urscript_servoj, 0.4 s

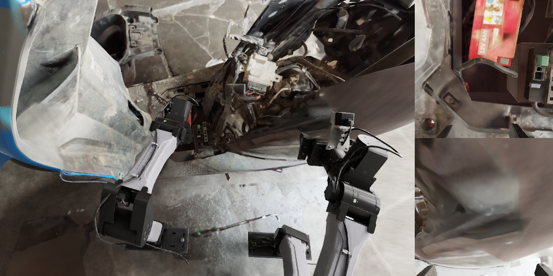R joints -20 51 66 -50 -15 -10, 274 -257 312, 83 -1 -56, -3 -100 -1, 92. L joints -13 89 65 -46 -8 -25, 344 164 117, 36 8 -93, 23 -97 0, 50. Camera -15 42 930, 40 2 -92, 5 -100 1
servoj([-0.3539, 0.8973, 1.1532, -0.8691, -0.2644, -0.1786]) # right
rq_move(0) # right
servoj([-0.2200, 1.5535, 1.1400, -0.8067, -0.1469, -0.4295]) # left
rq_move(118) # left

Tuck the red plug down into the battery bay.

halt
